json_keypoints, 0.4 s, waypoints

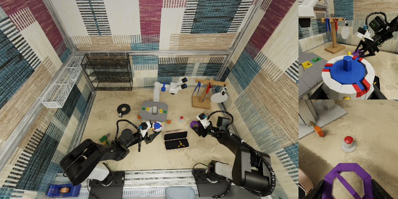R 294 -275 87, 63 50 -59, 61 -79 -1, 66. L 227 15 189, 43 -91 -1, -91 -43 0, 56. Camera -112 56 884, 63 -1 -77, -3 -100 -1
{"right": {"points": [218.0, -335.1, 157.3, 268.0, -241.1, 87.3, 320.3, -308.8, 86.1]}, "left": {"points": [176.2, 124.0, 190.0, 192.8, -0.8, 189.3, 261.6, 31.5, 189.3]}}

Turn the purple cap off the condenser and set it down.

{"right": {"points": [208.0, -349.4, 119.0, 270.7, -265.5, 49.6, 311.1, -328.1, 50.6]}, "left": {"points": [176.1, 124.0, 190.1, 195.6, 0.6, 189.4, 258.6, 30.1, 189.5]}}
